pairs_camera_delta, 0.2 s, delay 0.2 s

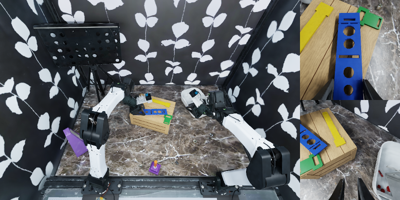R 230 41 838, -52 -7 85, 74 -52 42, 23. L -42 66 870, 60 52 61, 10 71 -70, 46. Camera 871, 1 -63 -78

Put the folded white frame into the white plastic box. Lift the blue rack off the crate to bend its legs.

R: position x=-43 y=-6 z=-25 rotation rx=-6.4 ry=-20.3 rz=+23.6 grip=+1 | L: position x=+50 y=-44 z=-43 rotation rx=+4.7 ry=-19.9 rz=-23.8 grip=-11
